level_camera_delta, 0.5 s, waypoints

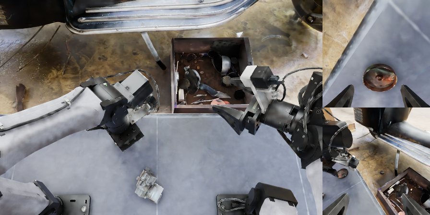R 151 499 231, -77 35 53, 57 1 82, 78. L -103 666 193, 0 100 3, 62 2 -78, 72. Camera 884, 1 93 37, 100 -1 0

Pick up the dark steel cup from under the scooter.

R500501500500500500499 L509490545516452496501
